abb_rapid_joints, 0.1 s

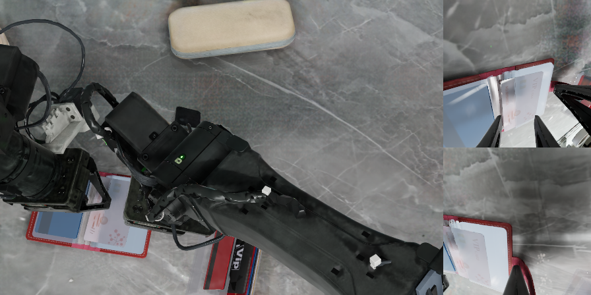R joints 46 133 108 -51 -8 58, 339 67 22, 5 26 -96, -20 -94 -27, 0. L joints -12 119 86 -58 28 2, 357 152 41, -12 -45 -88, -20 -86 47, 36. Camera 156 1 752, 34 -2 -94, -6 -100 0
T_ROB_R: MoveAbsJ [45.6,133.0,107.9,-50.7,-7.7,57.8], vmax, fine, tool0;
T_ROB_R: g_MoveTo 0.0;
T_ROB_L: MoveAbsJ [-11.6,119.5,86.0,-57.7,27.9,1.8], vmax, fine, tool0;
T_ROB_L: g_MoveTo 36.3;

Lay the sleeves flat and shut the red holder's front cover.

T_ROB_R: MoveAbsJ [45.5,134.4,108.4,-51.1,-7.8,57.7], vmax, fine, tool0;
T_ROB_R: g_MoveTo 0.4;
T_ROB_L: g_MoveTo 36.4;
